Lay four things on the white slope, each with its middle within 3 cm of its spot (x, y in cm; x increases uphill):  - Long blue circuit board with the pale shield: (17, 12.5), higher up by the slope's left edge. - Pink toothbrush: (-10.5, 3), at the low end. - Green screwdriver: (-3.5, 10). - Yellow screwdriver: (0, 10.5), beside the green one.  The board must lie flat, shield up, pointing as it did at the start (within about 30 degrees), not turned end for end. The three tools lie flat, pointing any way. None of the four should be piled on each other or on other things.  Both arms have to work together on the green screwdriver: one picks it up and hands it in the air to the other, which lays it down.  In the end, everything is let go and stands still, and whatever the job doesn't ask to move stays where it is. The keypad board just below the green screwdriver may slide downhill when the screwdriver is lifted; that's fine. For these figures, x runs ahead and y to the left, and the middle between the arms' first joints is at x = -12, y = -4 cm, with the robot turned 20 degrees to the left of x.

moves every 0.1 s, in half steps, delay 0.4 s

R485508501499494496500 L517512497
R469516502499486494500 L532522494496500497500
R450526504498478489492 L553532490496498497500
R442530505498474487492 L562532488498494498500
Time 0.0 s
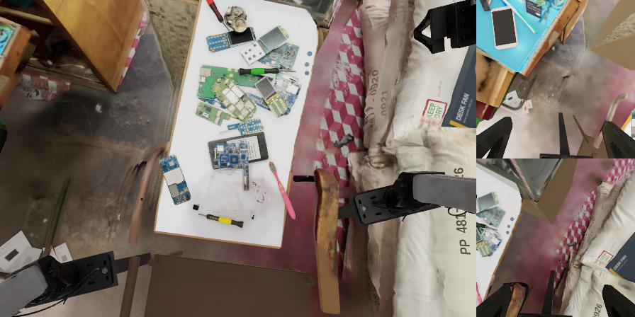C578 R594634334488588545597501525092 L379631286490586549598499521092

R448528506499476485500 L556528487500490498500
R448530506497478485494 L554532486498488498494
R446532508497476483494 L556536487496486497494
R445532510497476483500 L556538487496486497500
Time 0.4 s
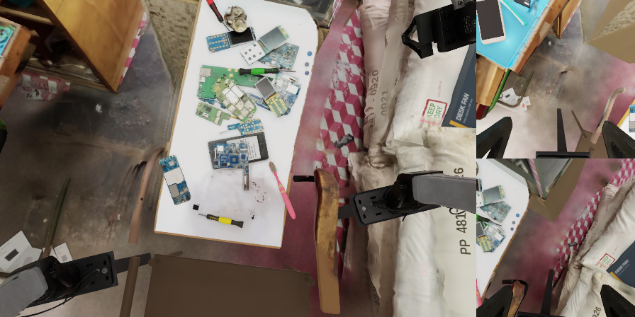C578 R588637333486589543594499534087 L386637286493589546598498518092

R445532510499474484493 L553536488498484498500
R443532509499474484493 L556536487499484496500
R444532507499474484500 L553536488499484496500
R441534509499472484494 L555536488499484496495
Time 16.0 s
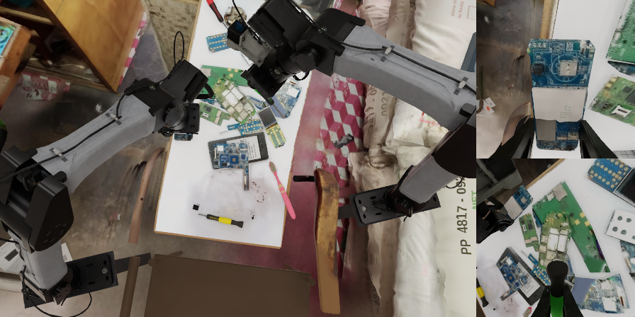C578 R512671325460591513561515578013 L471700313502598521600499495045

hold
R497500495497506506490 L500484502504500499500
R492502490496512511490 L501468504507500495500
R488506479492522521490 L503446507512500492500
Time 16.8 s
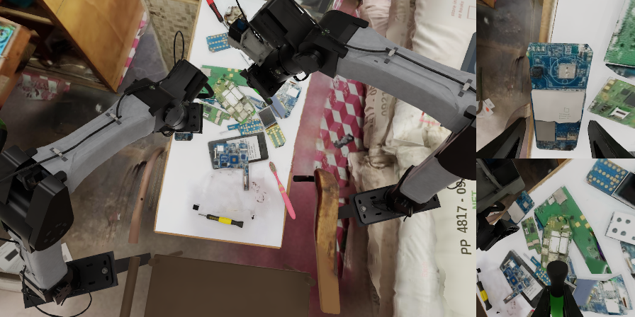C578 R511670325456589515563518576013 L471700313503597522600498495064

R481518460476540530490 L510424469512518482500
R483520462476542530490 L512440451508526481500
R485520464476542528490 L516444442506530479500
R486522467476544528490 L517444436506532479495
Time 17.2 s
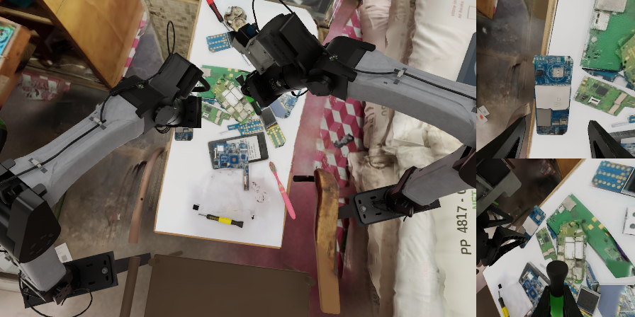C578 R507670320443580520569533565013 L472689315510595530599492494064

R489524473479546526490 L519440434507534477495
R491524476479546526490 L521442435507534477500
R490524478480548527490 L524444431507536477500
R492522480480548527490 L524446429507536477500
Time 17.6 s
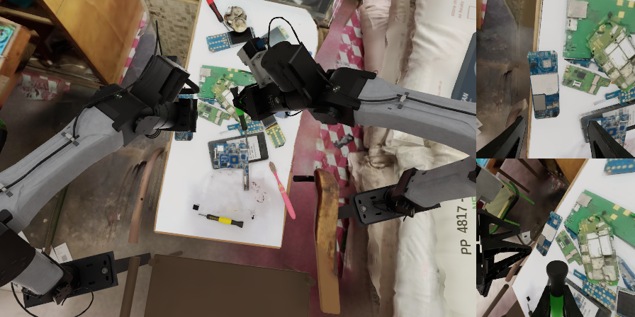C578 R502671313432569523570553548013 L473681310522592533597483484064

R494522480480550527490 L524448427507536477500
R495522485482550527490 L524448429507536477500
R496520489483548523490 L523454433506534479500
R502524498487540516490 L519464445503528484500
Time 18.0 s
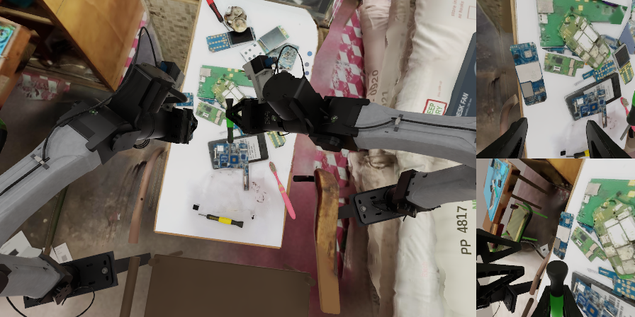C578 R498672307425559530566569530013 L475673303536587532591473470061

R502528500489540514490 L518478449503526486500
R500534500489538514490 L519490453503522486500
R500540498490534510490 L517494454502520488500
R506542503493530505490 L516498460502516492500
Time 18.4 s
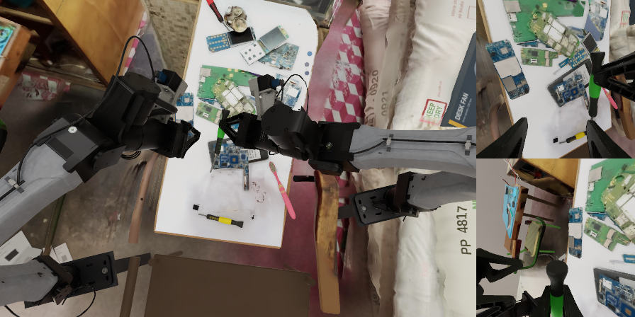C578 R495671302422548539556582512013 L478666296550582529583465456061

R507538505496524501490 L512500468501512494500
R507534507498520500490 L511504474501508496500
R507534505498518498490 L509506475501506496500
R506534503498516498490 L511508476
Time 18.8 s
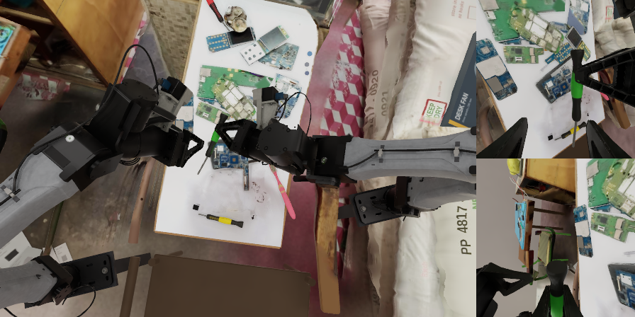C578 R493671299422542547547588499013 L481665292556579525577461449061

R506534503499514496490 L507506477
R507534505501510494490 L504502480
R507532507502508492490 L502498482
R507532505504506493490 L502498482
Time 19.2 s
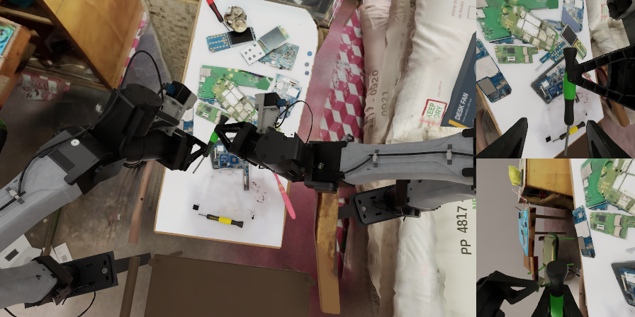C578 R493671299424540551543590494013 L483667290558578524575461447061

R507532505504506491490 L500498482
R507532505504506491490 L499498484
R507534505504506491490 L499498484
R507534505504506491490 L499500484
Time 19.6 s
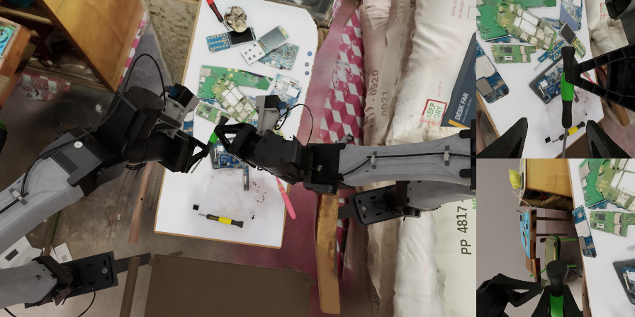C578 R493671299424539553541591492013 L483668290558578524574461446061

R507534505502506490490 L499498484
R507534505502506490490 L499498484
R507532505504506491490 L501498484
R507534505504506491490 L501498484
R507534505504506491490 L499498484
R507534504502506490490 L499498484
R507534504502506490490 L501498484
R507534504504504491490 L501498484
R507534504504504491490 L499498484
R507534504504504491490 L499498484
R505532505504504491490 L499498484
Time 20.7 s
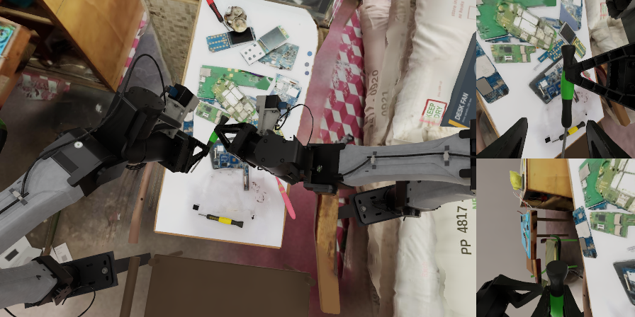C578 R493671299425538553540591491013 L483668290558578524574461446061

R505530505504504491490 L499498484
R505530505504504491490 L499498484
R506532503504504491490 L501494486
R505532505504504491490 L502492490
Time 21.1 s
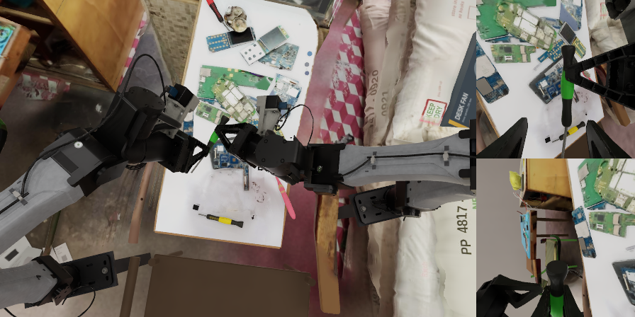C578 R493672299425539553540591491013 L483668290558578524574461446061

R505532505504504491490 L501494494
R505532505504504491490 L503498496
R505532505504504491490
R506532503504504491490
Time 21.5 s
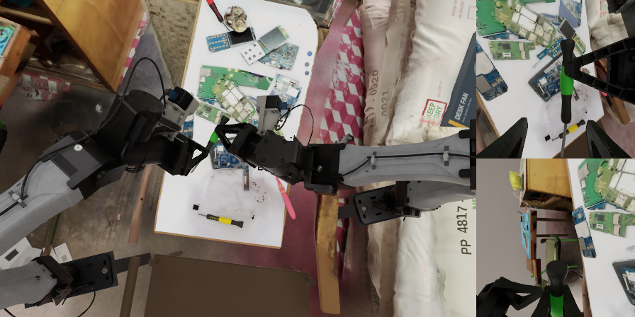C578 R493672299425539553540591491013 L483668288559578523574460445061

R506526503504504491490
R504514503503504494490
R504508503
R502508500
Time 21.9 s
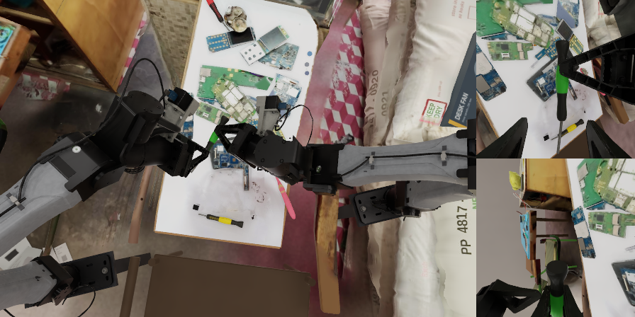C578 R493673299425539553541591491013 L483667288559577523573460445061

R502508500
R502508500
R502508500
R502508500
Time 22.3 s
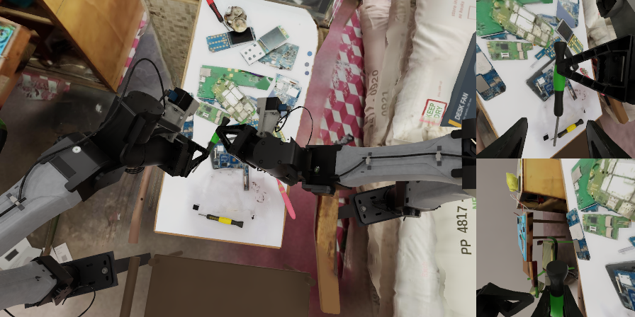C578 R493675299426540555542590491013 L483667288559577523573460445061

R502508500 L509514496500498500500
R502508500 L518524493500496502500
R502508500 L520532490497494504500
R502508500 L511530498497492506500
R502506500 L503536505496492507500
L500540508496494507500
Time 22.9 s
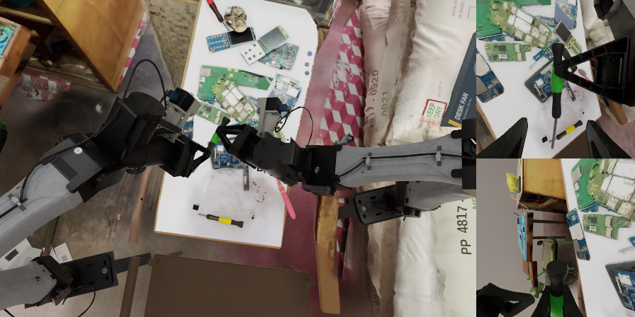C578 R493675299427540555542590491013 L485668287560576523573459445061

L503542507498494508500
L503544507498496508500
L501542506498496510500
L501542506496496509500
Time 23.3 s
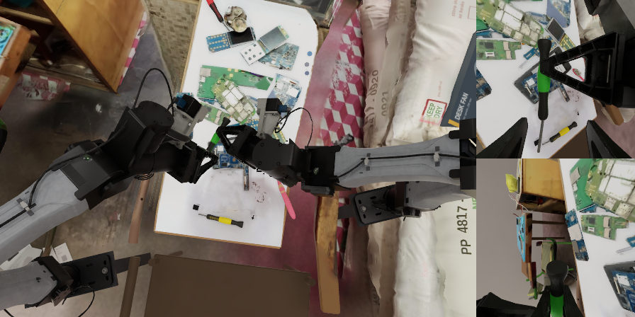C578 R494675299427540555543590491013 L488669285562575523572457445061

L501538506498496510500
L498532508498494508500
L495528507498494508500
L492528509498496508500
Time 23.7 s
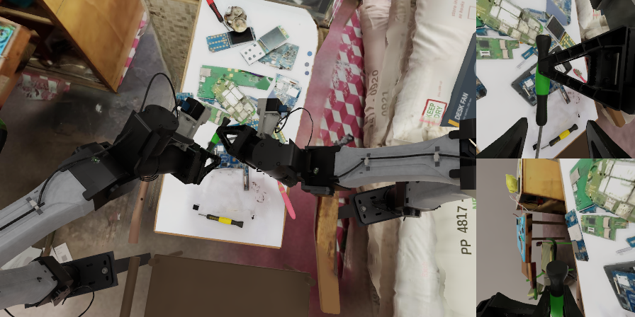C578 R494675299427540556543590491013 L489672285562575523572457445061

L494526509498496508500
L494524509498496508500
L494524509498496508500
L494524509498496508500
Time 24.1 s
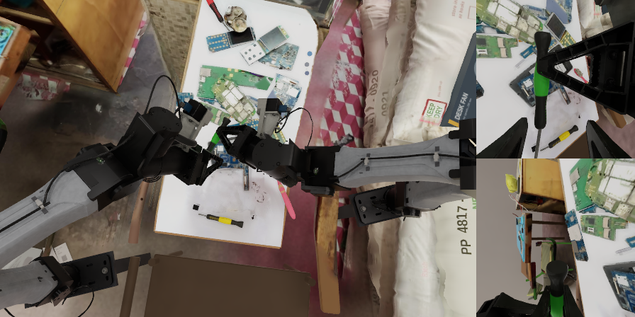C578 R494675299427540556543590491013 L490673284562575523572457446061

L494524509498496508500
L494524509498496508500
L495518507499496506500
L495510505
L497504504
L497504504
L497504504
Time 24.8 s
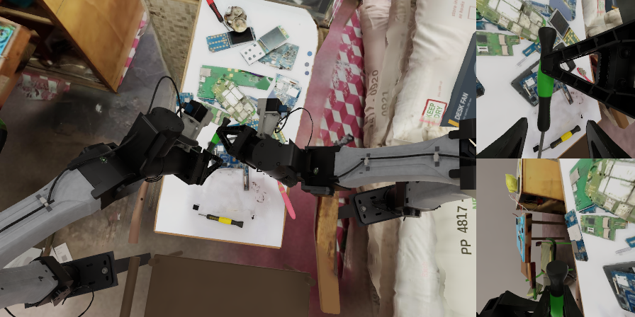C578 R494675299427540556544590492013 L490675285560577523574458447061

L498504502
L498504502
L498504502
L498504502
L498504502
L498504502
L500504502
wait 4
L496506507502504500492
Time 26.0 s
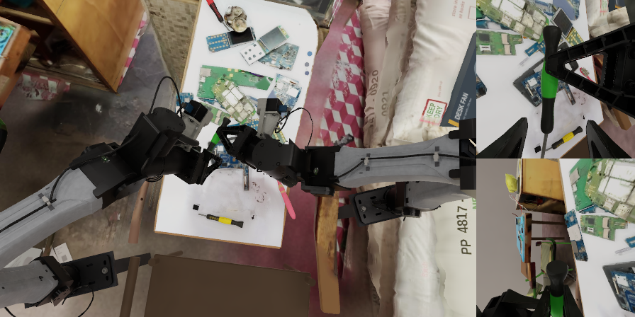C578 R494675299427541556544590492013 L489676285559577523574459447061

L495514513504506501492
L496512509504508501460
L495508507502506500460
L498500502502506498467
L502496498502506498485
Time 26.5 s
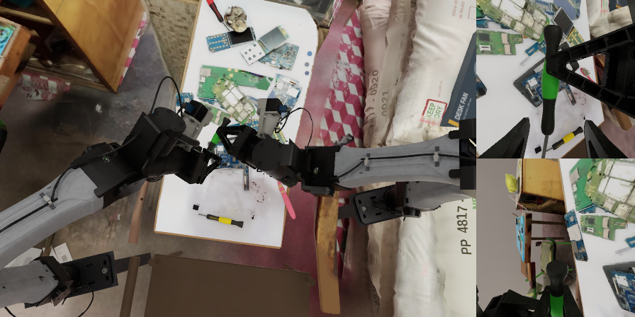C578 R494675299427541556544590492013 L489676286559577523574459447055

L502496498502506498486
L502496498500506498486
L502494498500506498486
R498498502500500500528 L502494498500506498490
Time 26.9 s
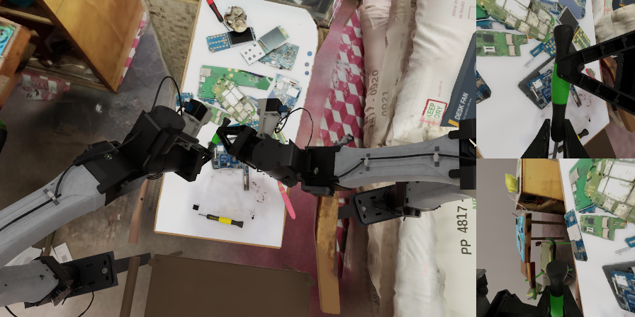C578 R494676299427541556544590492013 L488678287558578524575461447015

R498498502500500500528 L502494498500506498490
R498498500500500500520 L502494498500506498490
L502494498500506498490
L502494498
L502494500
R517486485 L502496500
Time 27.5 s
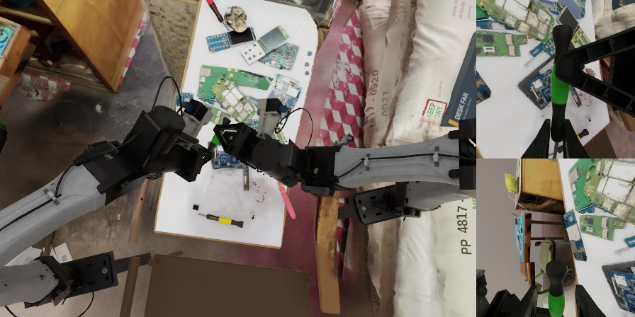C578 R494676299428541556544589492039 L489678287558578524575461446015

R538476471 L502496502
R557466458498498498500 L502496502
R566456456498498498500 L502494502
R546462472 L502494502
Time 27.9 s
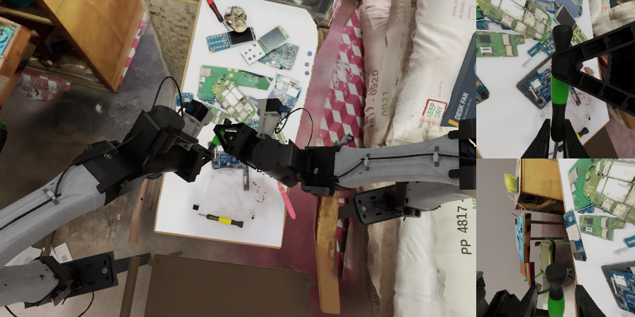C578 R494676299428542555545589492039 L489678287559578522573460445015

R532480480495496493500 L494498497506506501490
R530500483494490476500 L489504492509512504490
R525500476491484472500 L479512484515522509490
R510480471490478478500 L470516476520530512490
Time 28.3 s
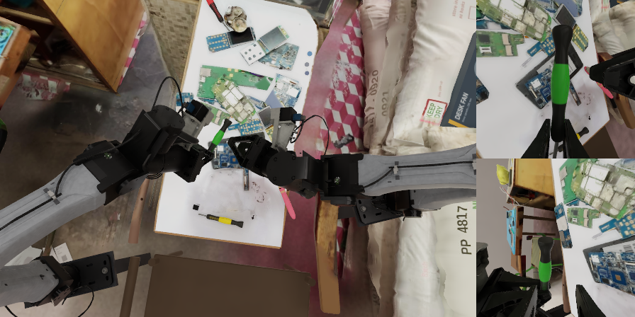C578 R503674291429547552552585494039 L489679286559578522573460444015

R504474470490476480500 L467512473524536513490
R504482470491474476500 L465504471528540514490
R504486470491474476500 L465504471530542514490
R504490470491474474500 L463508470529542516490
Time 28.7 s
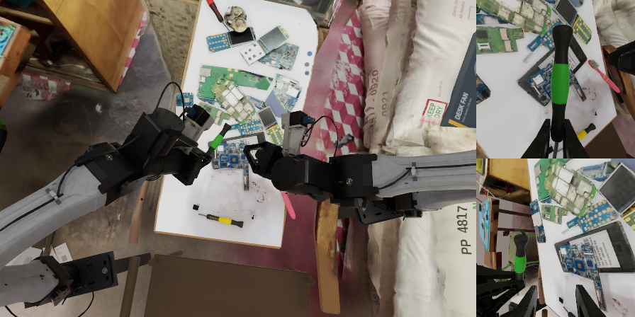C578 R511680288439563548569572494039 L487682285557580520571465439015

R506498471490474469505 L461510472529542516490
R508502471490474469505 L460512474531542516490
R506502469490474469500 L460512474531542516490
R506502469490474469500 L460512476533542519490
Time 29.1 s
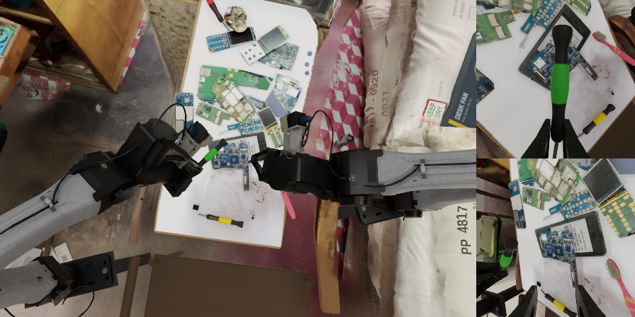C578 R516682284449577538584555500039 L481686280554582517559478423015

R506504469488474469500 L460512476533542519490
R506506469488474469500 L460514476533542519490
R507506467488474467500 L462516476531542518490
R507508467490474467500 L465518479531542518490
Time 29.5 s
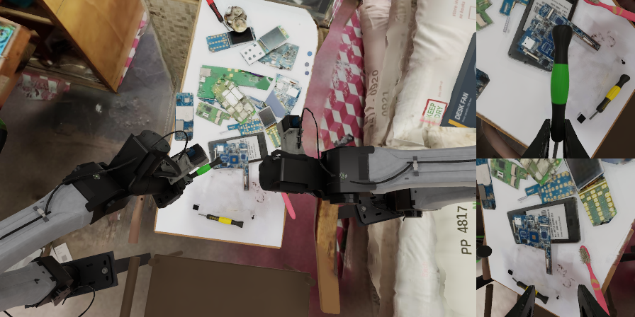C578 R522685280466590529594533508044 L476690275550585515542491410015

R504510468490474469500 L471520484531540518490
R506512471488476469500 L476520487531540518490
R503514476489478471500 L483528495524530511490
R498514481490482478500 L488532500517518505490
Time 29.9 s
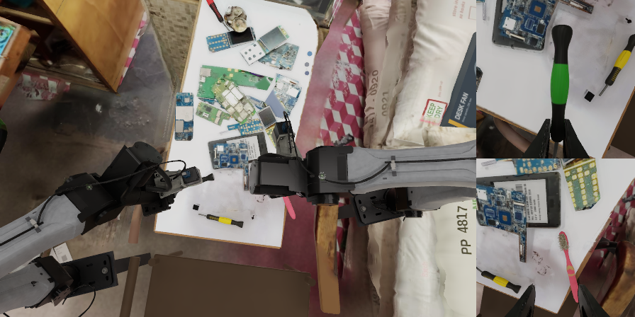C578 R527689276487597521598509519044 L469695270545588516523506403015

R495512485491484484500 L488534500511510504490
R494512491493490493500 L490534500506504503490
R489514494494494499500 L492532500
R491514496 L496524501
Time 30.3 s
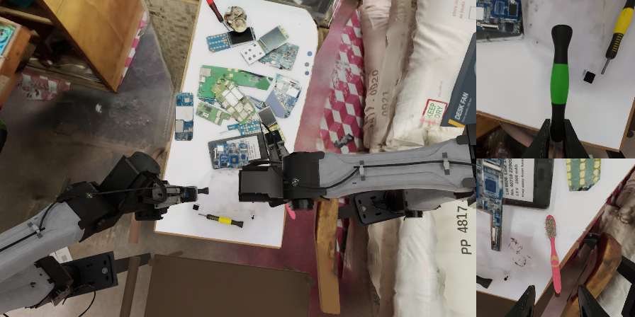C578 R531693272506598517595489531044 L466700268542589518504518402015

R493516496 L495520503
R498518498 L495518505
R505522497 L495518505
R505522497 L495518503
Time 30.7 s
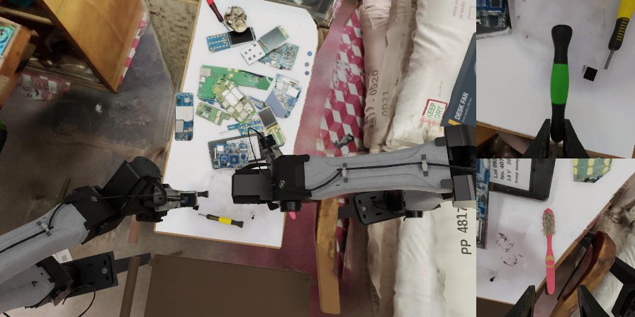C578 R531695271513598515592483536044 L465705268542589519500521402015

R504520499 L495514503
R502514498 L494510501
R502508498 L494504501
R500506498 L496502501
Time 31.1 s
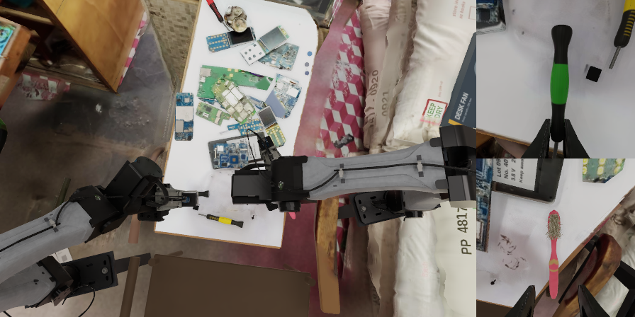C578 R531698271511598515592484537044 L465708269542589519500521402015

R500506498 L495502503
R500506498 L495502503
R500506498 L496502501
R500506498 L496502501
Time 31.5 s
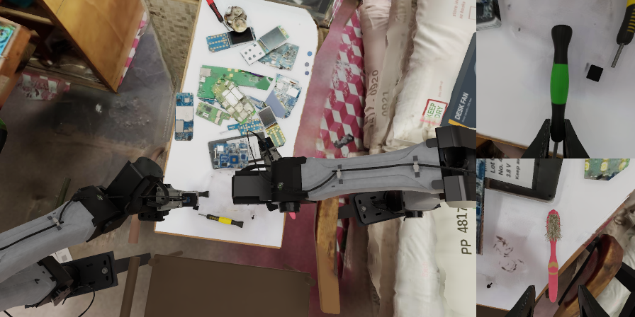C578 R531699271512598515591483537044 L465709269542589519500521402015

R500504498
hold
hold
hold
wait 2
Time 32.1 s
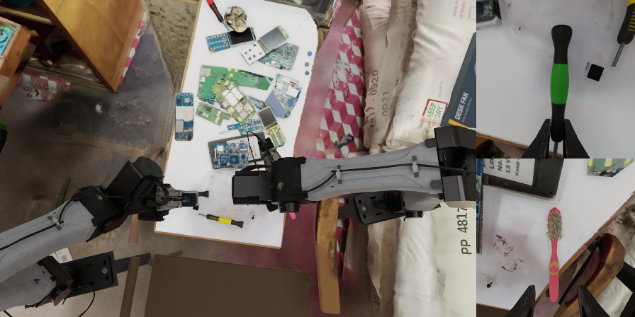C578 R531700271512598514591484537044 L465709269542589519500521402015

hold
hold
L500498502502498500522
L500498502502500500522
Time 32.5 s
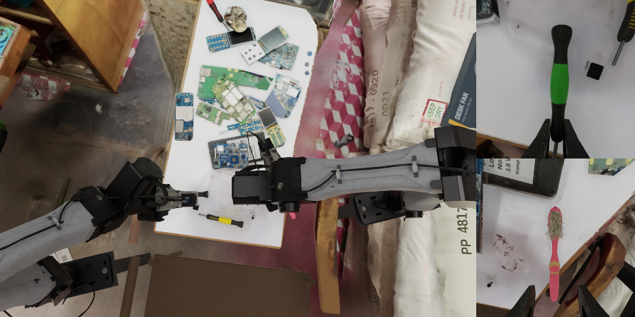C578 R531700271512598514591484537044 L465709269541589519500521402015

L500498500502500500517
hold
hold
hold
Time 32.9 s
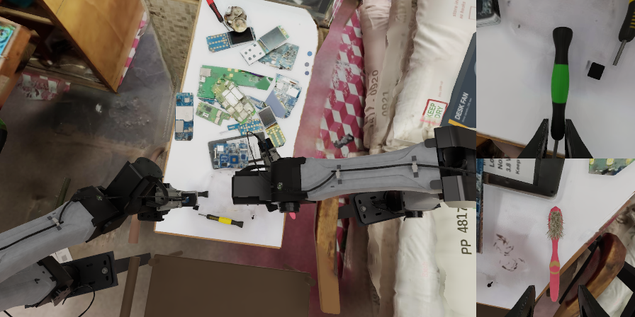C578 R531700271512598514591484537044 L465709269541589519500521402026

L506474503507500493500
L511450508513500488500
L520420514521500478500
L526406515525500474500
L543432490514508482500
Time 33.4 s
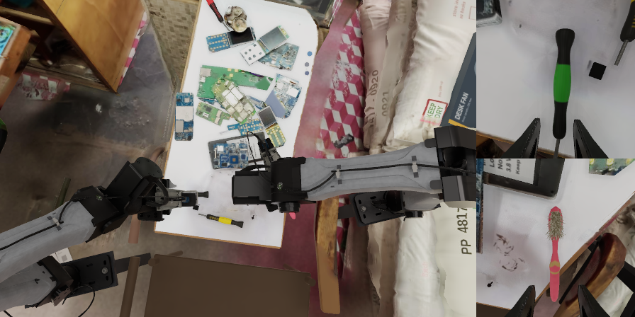C578 R531700271512598514591484537044 L464709269541589520500522402035

L560462467502514490500
L568480456494518497500
L574484457492518498505
L578490456490518500505
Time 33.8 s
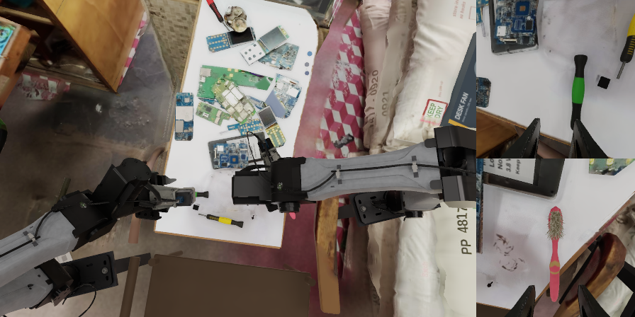C578 R531700271512598514591484537044 L467698271550581530503533406035

L579496450487518502500
L562494465490512500500
L562496465490512500500
L562498463488514500500
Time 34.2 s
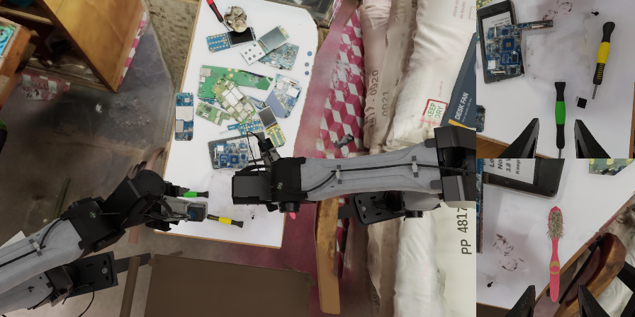C578 R531700271512598514591484537044 L476696264554581523493532405039

L563500459488516500500
L556498464488514500500
L547494468488512498500
L539500479491508496500
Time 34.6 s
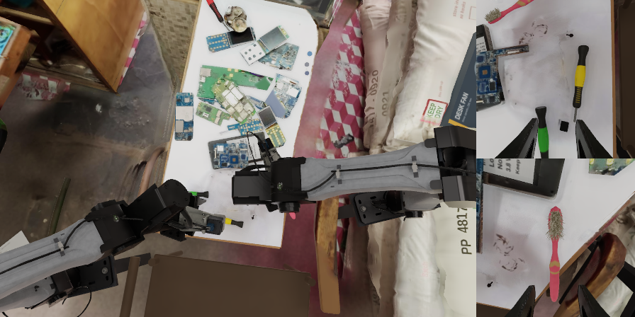C578 R531700271512598514591484537044 L484697258554583516485528405040

L531506486493506496500
L529510489493504495500
L528508491493504495500
L525508489493504496500
